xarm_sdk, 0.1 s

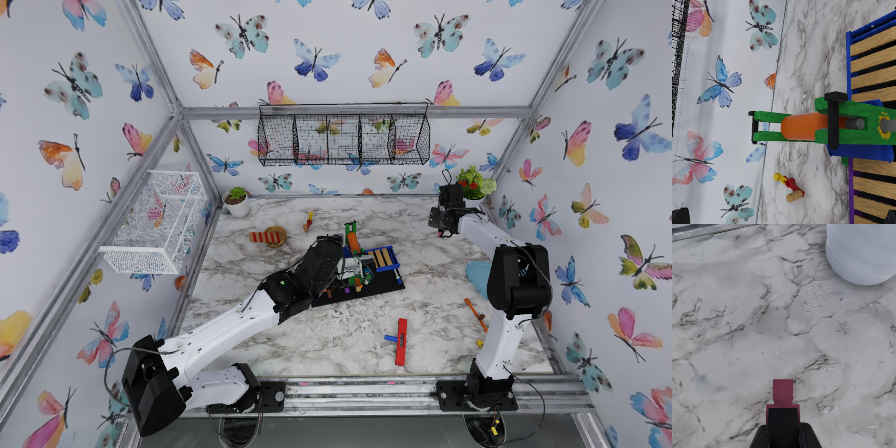R 523 -310 114, 62 -20 -76, -28 -96 3, 15. L 293 49 253, 78 -40 -48, -57 -15 -81, 94. Camera -117 68 881, 63 0 -78, -1 -100 0
right.set_servo_cartesian([522.5, -309.7, 114.3, 177.9, -40.8, -14.9])
right.set_gripper_position(137)
left.set_servo_cartesian([293.1, 49.3, 253.2, -120.5, -20.1, -105.8])
left.set_gripper_position(842)

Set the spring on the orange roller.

right.set_servo_cartesian([517.7, -277.2, 151.4, 179.6, -43.1, -14.6])
right.set_gripper_position(0)
left.set_servo_cartesian([280.2, 54.5, 259.9, -112.8, -18.8, -105.9])
left.set_gripper_position(850)
